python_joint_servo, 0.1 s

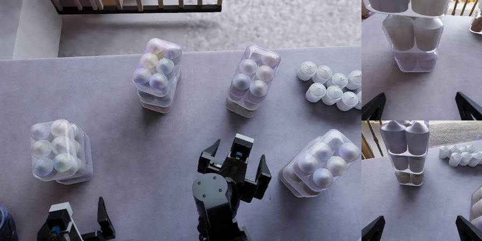R joints 18 107 45 29 36 17, 452 -107 77, 83 -35 -44, -36 -93 5, 95. L joints 18 108 12 71 6 2, 344 240 29, 90 17 -41, 19 -98 0, 95. Camera 304 2 753, 31 2 -95, 0 -100 -2
right.servo_j([0.317, 1.866, 0.792, 0.498, 0.631, 0.298])
right.gripper.move(0.095)
left.servo_j([0.309, 1.878, 0.204, 1.245, 0.107, 0.038])
left.gripper.move(0.095)

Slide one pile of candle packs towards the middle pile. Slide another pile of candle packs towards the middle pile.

right.servo_j([0.343, 2.064, 0.898, 0.751, 0.739, 0.273])
left.servo_j([0.308, 2.000, 0.233, 1.463, 0.096, 0.019])
